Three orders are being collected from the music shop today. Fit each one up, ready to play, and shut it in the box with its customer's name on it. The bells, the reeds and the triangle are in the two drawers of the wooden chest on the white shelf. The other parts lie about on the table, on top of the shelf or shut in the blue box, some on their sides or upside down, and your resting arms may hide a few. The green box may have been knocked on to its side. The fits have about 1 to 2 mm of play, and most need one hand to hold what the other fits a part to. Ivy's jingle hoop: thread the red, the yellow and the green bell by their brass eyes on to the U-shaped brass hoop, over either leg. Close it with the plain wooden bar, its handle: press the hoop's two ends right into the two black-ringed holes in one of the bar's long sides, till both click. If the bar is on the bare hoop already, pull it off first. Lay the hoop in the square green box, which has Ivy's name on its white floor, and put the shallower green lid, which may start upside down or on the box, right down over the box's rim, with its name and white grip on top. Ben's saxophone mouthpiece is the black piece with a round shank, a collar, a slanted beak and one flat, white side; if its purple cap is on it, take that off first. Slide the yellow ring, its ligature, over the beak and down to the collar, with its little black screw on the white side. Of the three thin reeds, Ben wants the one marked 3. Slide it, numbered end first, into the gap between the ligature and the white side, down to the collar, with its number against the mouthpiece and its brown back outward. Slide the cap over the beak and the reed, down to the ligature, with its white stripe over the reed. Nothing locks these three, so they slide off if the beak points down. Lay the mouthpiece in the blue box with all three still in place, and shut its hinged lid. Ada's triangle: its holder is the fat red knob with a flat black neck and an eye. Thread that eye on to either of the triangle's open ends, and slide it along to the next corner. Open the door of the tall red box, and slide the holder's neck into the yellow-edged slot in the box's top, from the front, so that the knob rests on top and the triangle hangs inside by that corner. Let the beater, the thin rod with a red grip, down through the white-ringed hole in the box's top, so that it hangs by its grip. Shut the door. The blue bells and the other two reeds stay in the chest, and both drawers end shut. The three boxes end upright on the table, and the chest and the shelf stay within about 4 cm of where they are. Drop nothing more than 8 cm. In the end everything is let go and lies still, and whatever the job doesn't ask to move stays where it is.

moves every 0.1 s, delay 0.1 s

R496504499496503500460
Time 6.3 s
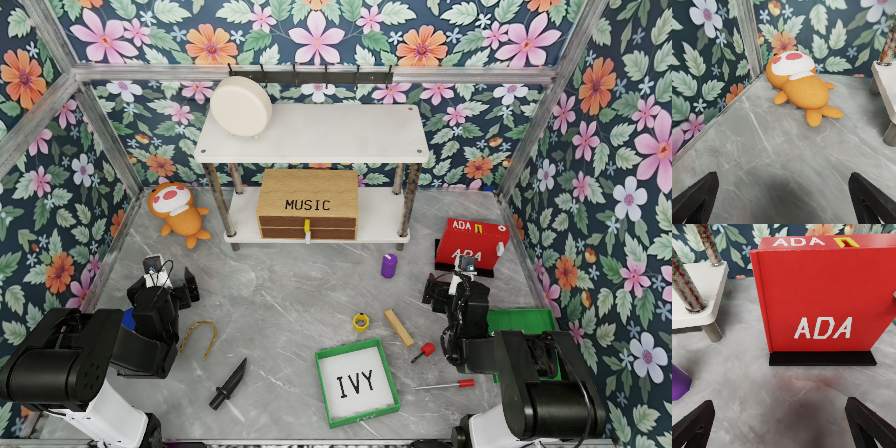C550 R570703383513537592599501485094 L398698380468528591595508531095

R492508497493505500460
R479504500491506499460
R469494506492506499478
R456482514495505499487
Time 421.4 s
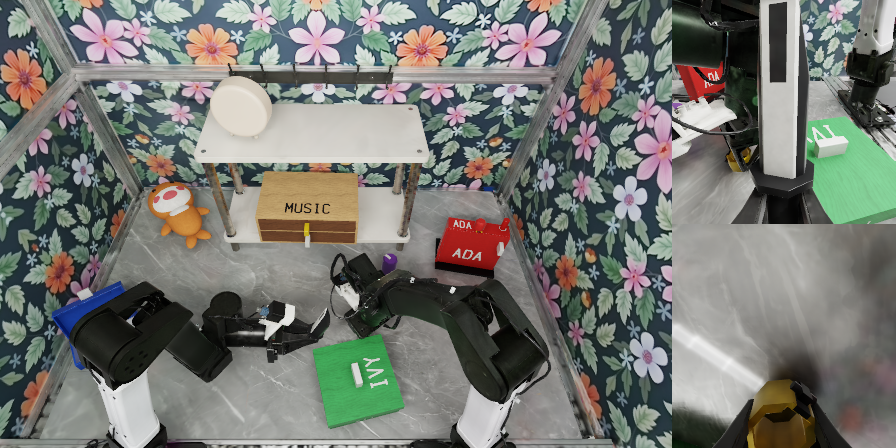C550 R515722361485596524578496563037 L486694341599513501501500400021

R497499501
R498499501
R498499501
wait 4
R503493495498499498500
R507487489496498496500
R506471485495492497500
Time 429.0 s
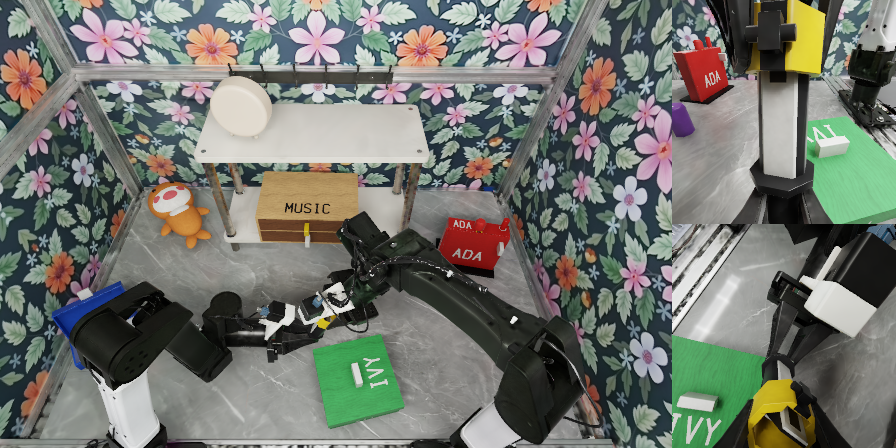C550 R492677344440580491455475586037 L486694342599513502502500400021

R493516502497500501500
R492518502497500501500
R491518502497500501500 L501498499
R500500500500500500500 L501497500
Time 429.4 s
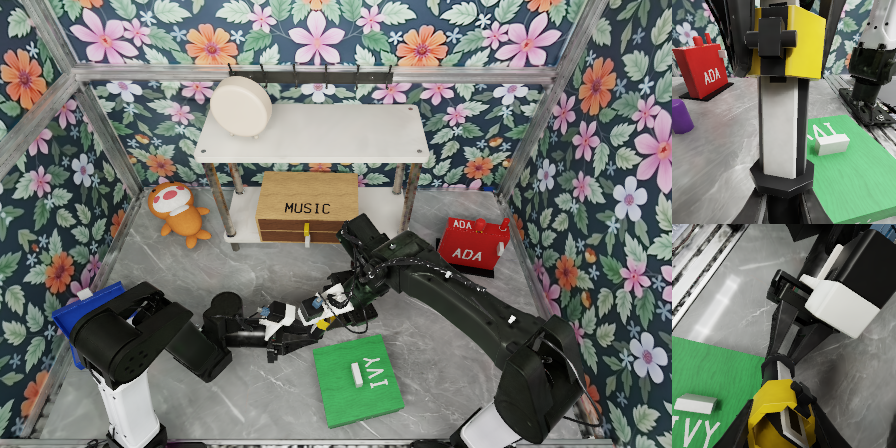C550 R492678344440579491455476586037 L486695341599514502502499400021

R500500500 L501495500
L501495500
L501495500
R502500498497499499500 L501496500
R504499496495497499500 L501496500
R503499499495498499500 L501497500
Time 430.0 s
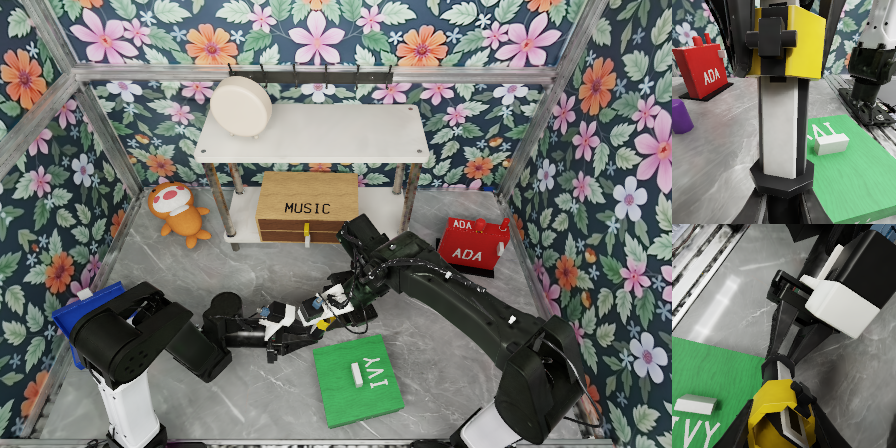C550 R492678343440579491455475586037 L486695341599513502502500400021

R502502501494499499500
R501505502494500499500 L500503500
R501506502495500499500 L500504500
R501505502496501499500 L500504501
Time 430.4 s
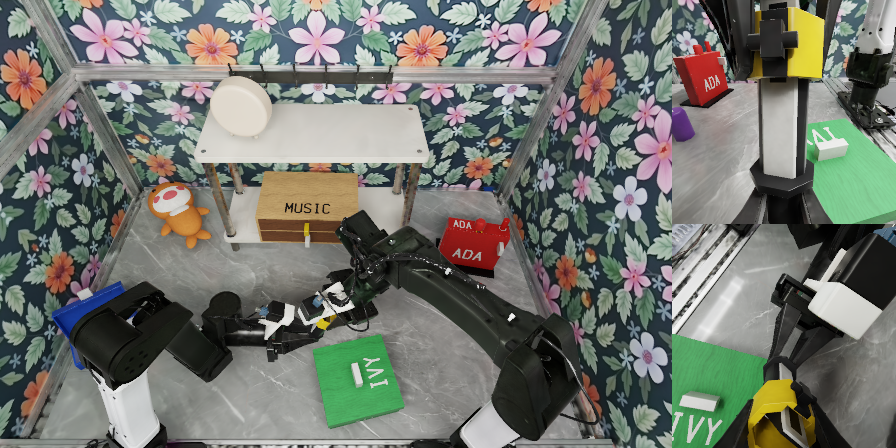C550 R492677343440579488452476585037 L486693341599512501501502400021

R501505502496501499500 L500504500
R501505502496501499500 L500504500
R501505502496501499500 L500504501
R501504502497501500500 L500503501
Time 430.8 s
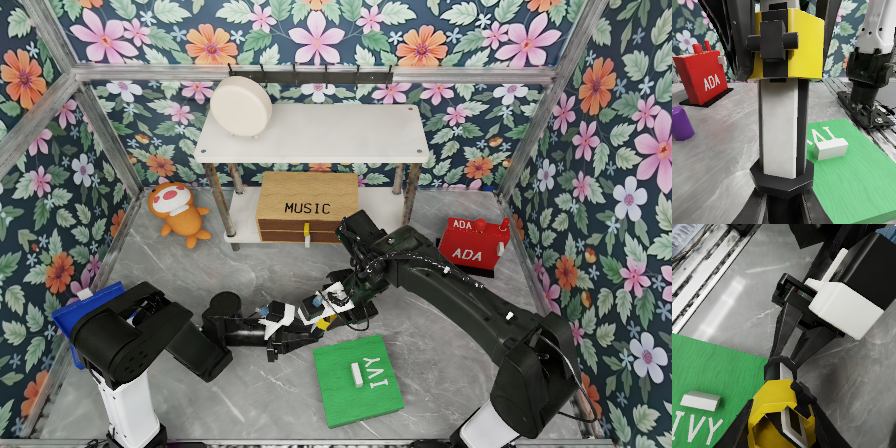C550 R492677343441580487452478585037 L486694341599512501501501400021

R500502501
hold
hold
hold
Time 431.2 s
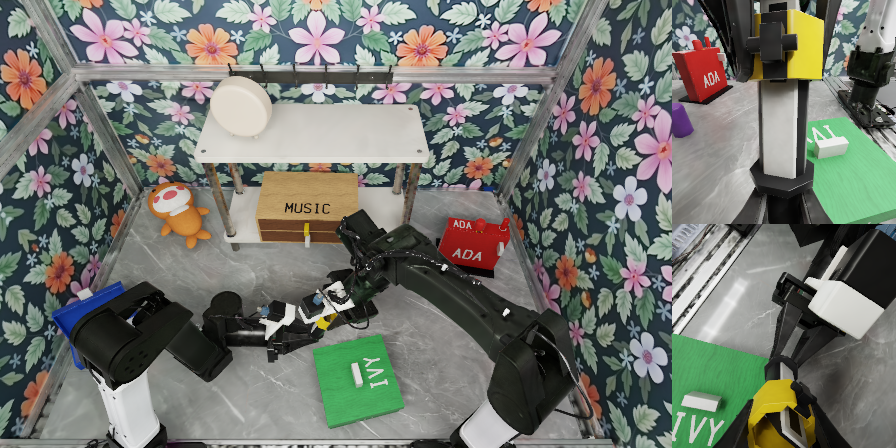C550 R492678343441579486453479586037 L486694341599513501501500400021

R498501500500502498500
R496501500501504497500
R495502500501503498500
R495504502502502498500
R494506502503501499500
R493508502503500500500
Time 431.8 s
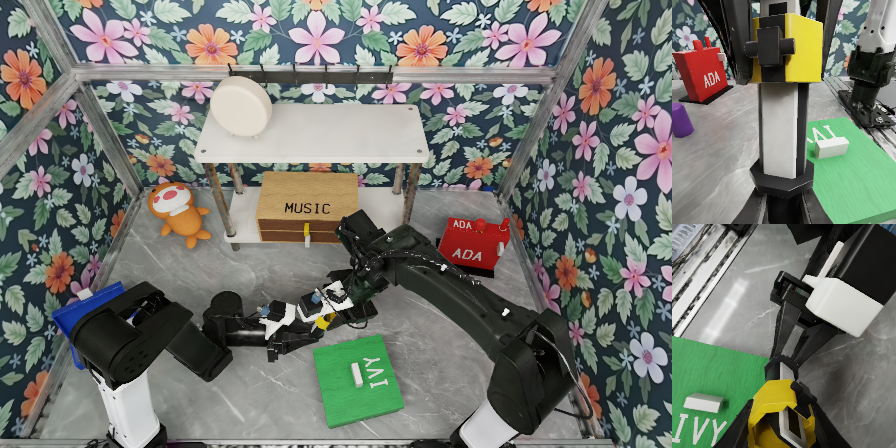C550 R492678344441580487455481587037 L486694342599513501501500400021

R492510502503500500500
R492512502503500500500
R491511501503500500500
R492511501503500500500
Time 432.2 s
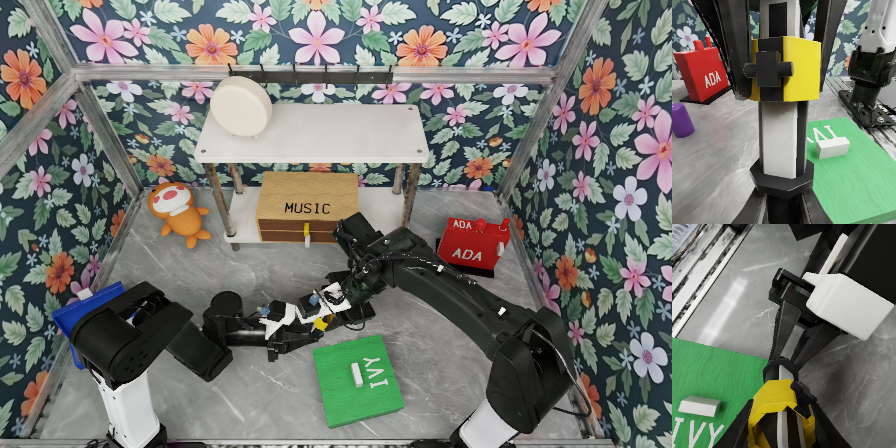C550 R491680344442580487455481587037 L486694342599513502502500400021

R492511501503500500500
R492510501
R491511501
R491511501
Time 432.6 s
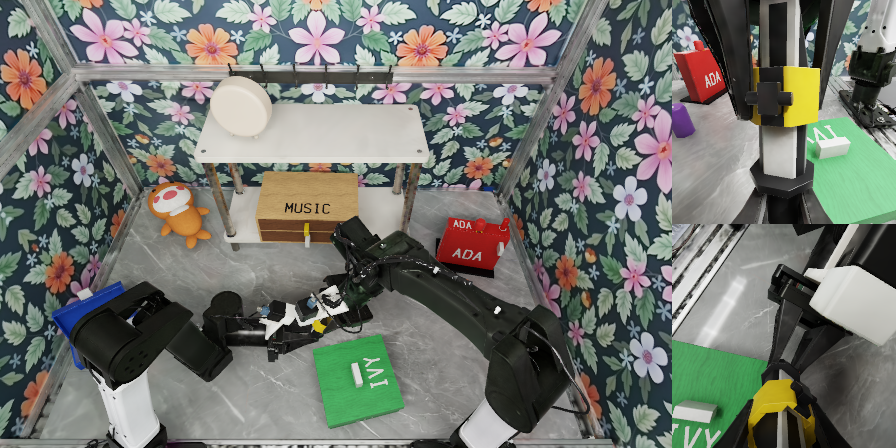C550 R490683344442580488455481587037 L486694342599513502502500400021

R491510501
R491510501503500501500
R491511501503500501500
R491510501503500501500
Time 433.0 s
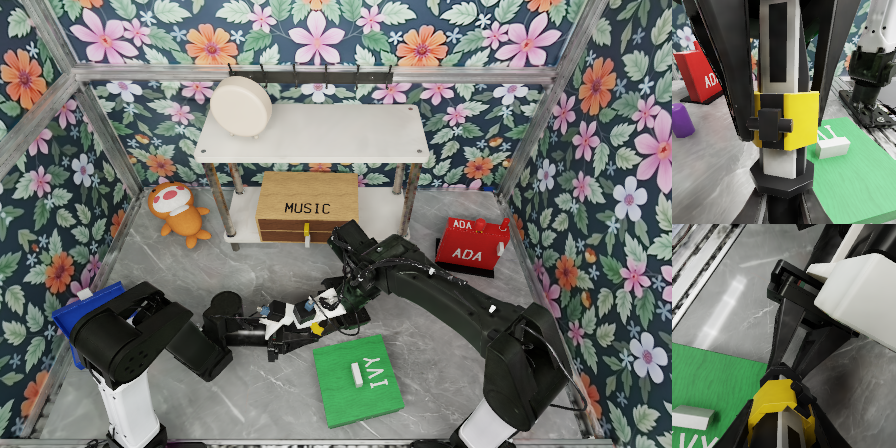C550 R490685344442581488455481587037 L486694342599513502502500400021

R492510500
R493511499502499500500
R494511498
R495509498
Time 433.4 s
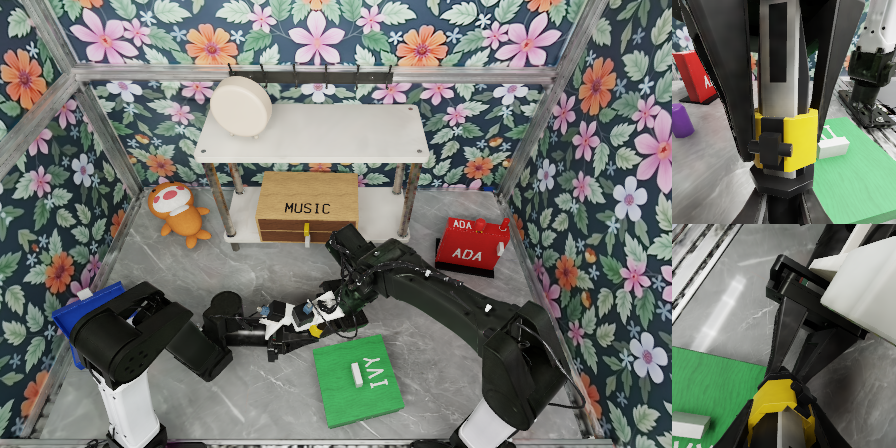C550 R489687344442581488455481587037 L486694342599513501501500400021

R495506499
R496504499
R496504499
R496504499
R496504499
R496504499
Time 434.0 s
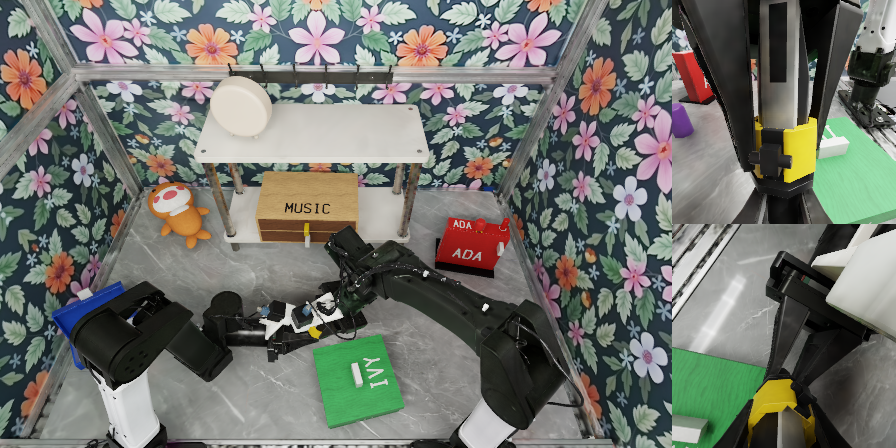C550 R488688344442581488455481587037 L486694341599513501501500400021

R496503499
R500500500500500500500
R500500500 L500497500
L500497500
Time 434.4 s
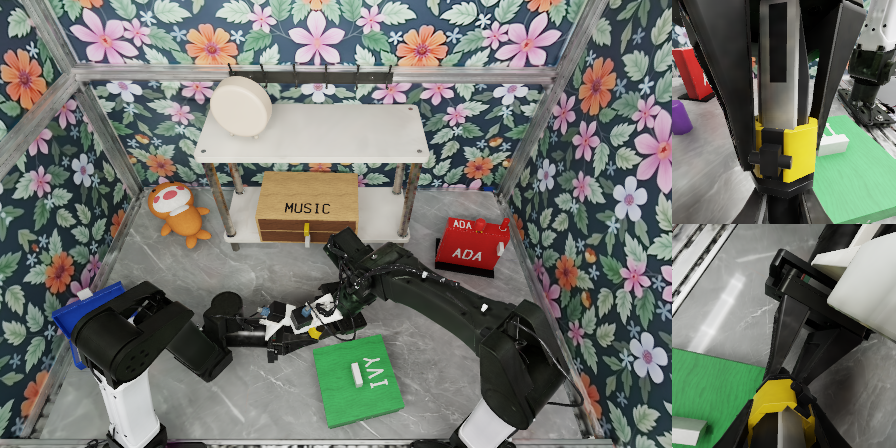C550 R488689344443581488455481587037 L486695341599514501501499400021

L500497500
R500500500500500500520 L500497500
R500500500500500500520 L500497500
R501500499499500500513 L500497500
R502501497 L500497501
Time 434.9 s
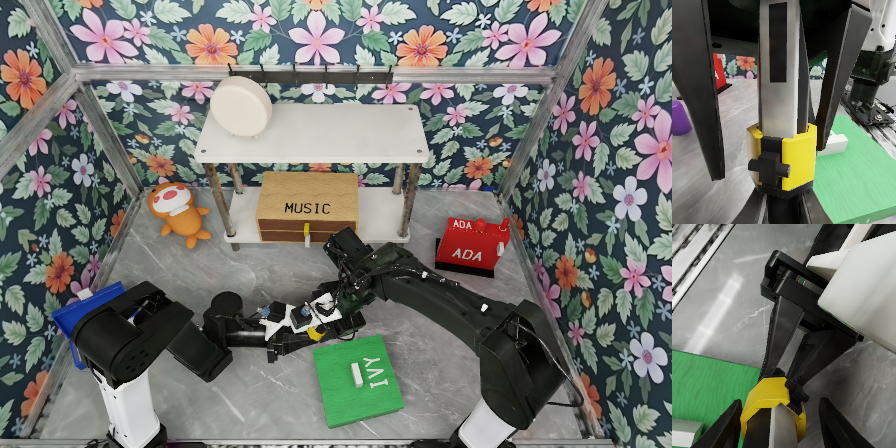C550 R488689344442581489455479587055 L486695341599513501501500400021

R502501497 L500497501
R502501497 L500497501
R502501497 L500498501
R502501497 L500498501
R502501498 L500498501
R502501498 L500498501
R501501498 L500498501
L500498501
L500498501
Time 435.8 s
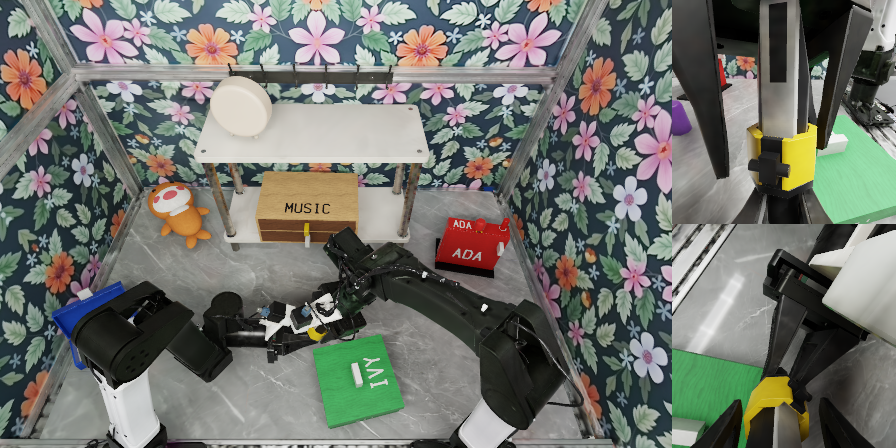C550 R488689344442581489455480587056 L486695341599514501501500400021

L500498501
L500498501
L500498501
L500498501
L500498501
L500498501
L500498501
L500498500
hold
R507494495498499498500
R515488490496499496500
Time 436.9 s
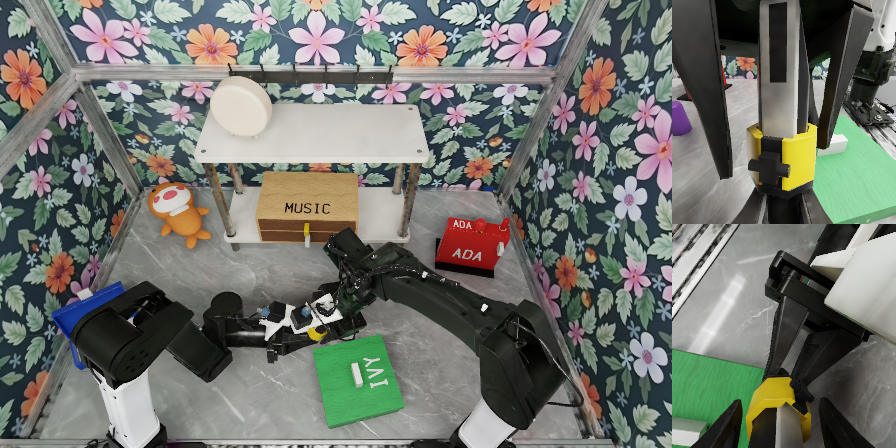C550 R488689343442581488455481587056 L486695341599513501501500400021

R521473489496498495500
R524458490497498497500
R524443495 L500504501
R524436498501500501500 L499511501495500503490
